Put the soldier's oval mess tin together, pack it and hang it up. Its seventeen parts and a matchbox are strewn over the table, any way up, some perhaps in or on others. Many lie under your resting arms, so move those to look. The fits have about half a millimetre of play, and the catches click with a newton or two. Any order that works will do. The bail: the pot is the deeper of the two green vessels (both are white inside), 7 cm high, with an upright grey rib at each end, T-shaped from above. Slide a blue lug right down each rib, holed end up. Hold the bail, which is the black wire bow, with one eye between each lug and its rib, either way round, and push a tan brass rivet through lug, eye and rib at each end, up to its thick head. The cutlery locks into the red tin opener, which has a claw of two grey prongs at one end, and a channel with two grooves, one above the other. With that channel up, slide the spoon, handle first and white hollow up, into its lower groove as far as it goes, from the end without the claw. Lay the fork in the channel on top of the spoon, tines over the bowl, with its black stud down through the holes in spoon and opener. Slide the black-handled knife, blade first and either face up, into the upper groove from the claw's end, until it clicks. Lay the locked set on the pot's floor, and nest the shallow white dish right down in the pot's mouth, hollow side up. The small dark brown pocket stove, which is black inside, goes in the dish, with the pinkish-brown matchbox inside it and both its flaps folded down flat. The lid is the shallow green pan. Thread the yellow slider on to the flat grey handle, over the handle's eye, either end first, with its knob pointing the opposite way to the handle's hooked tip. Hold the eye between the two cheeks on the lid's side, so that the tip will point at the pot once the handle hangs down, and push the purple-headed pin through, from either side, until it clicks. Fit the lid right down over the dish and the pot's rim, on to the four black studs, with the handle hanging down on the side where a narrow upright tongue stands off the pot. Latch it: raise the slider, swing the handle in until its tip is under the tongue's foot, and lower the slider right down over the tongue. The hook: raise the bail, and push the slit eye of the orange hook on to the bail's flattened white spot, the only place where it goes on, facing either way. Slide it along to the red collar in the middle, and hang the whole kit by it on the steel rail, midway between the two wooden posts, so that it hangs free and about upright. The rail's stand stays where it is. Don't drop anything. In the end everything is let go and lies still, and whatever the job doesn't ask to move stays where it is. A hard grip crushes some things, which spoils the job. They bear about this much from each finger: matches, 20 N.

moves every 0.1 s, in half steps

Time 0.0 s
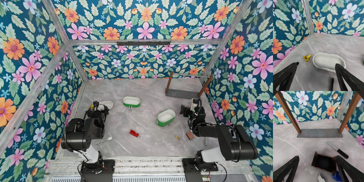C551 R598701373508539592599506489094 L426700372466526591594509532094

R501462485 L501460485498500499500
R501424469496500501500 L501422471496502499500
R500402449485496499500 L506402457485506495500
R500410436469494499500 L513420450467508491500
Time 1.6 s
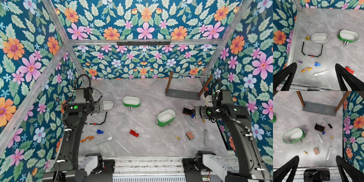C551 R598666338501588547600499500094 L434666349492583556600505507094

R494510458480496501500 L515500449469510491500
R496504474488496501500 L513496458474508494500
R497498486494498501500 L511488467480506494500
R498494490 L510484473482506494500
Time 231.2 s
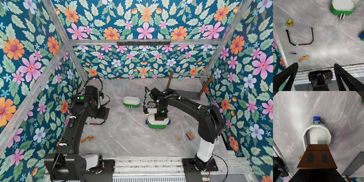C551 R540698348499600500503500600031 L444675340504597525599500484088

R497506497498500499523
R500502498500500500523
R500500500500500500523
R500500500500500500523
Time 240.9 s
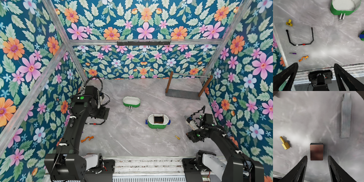C551 R597719323490597524591499541053 L444675340504597525599500484088

R494520510
R494520508
R494514508
R496508507
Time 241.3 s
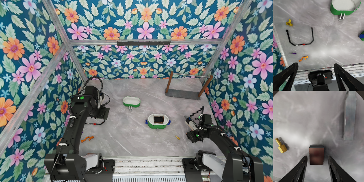C551 R596721324490597524591499542053 L444675340504597525599500484088

R497504505
R497504503
R496504501
R496504499
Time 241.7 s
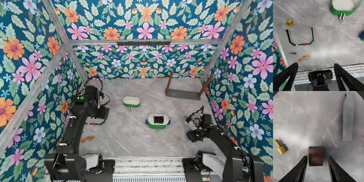C551 R596721325490596525591499541053 L444675340504597525599500484088

R496504499
R496502499
hold
hold
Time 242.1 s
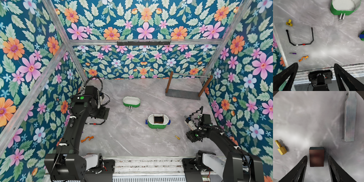C551 R596722324490597524591499541053 L444675340504597525599500484088

hold
R500500500498500500495
R500500500500500500495
R500500500500500500495
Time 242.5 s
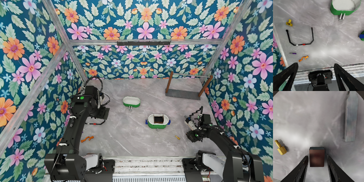C551 R596722324490597523591500541048 L444675340504597525599500484088

R500498502500500500495
R500498502500500500495
hold
hold
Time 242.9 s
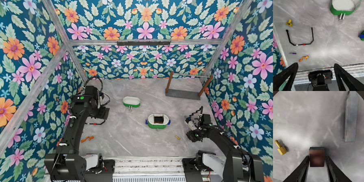C551 R596722324490597523591500541043 L444675340504597525599500484088

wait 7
R500498502502500500495
R500498502502500500495
hold
hold
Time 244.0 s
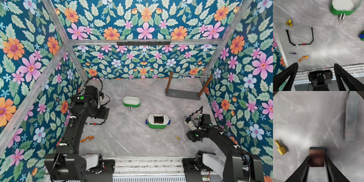C551 R596722324490597523591500541039 L444675340504597525599500484088

hold
hold
hold
hold
hold
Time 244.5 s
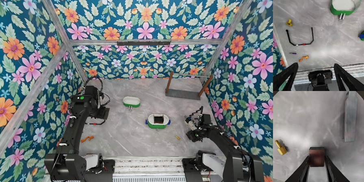C551 R596722324490597524591499541039 L444675340504597525599500484088

hold
hold
R500500500500500500495
R500500500500500500495
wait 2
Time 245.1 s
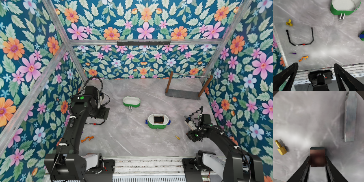C551 R596722324490597524591499541035 L444675340504597525599500484088

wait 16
R500470500
R498440500
R492398502500496500500
R483378498496492501500
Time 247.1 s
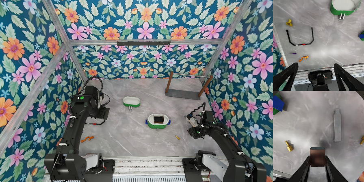C551 R595710328490595529591496542035 L444675340504597525599500484088

R472374486488486501500
R468378477484484502500
R450398479482474500500
R435418486480466501500
